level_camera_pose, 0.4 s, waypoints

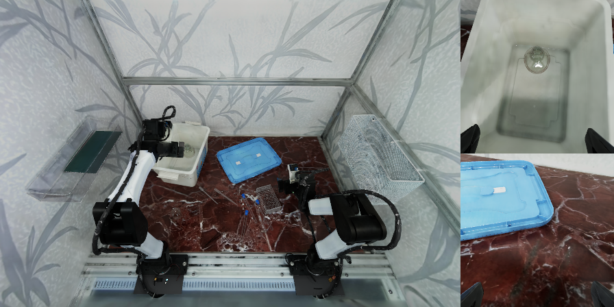R 295 820 523, -15 48 86, 98 -5 20, 95. L -263 645 567, 5 76 65, 100 0 -8, 93. Camera 884, 0 77 64, 100 0 0
R574705381485548586598495520095 L434661392505576565600500492093

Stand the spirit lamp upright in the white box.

L433662371507577563599500490093
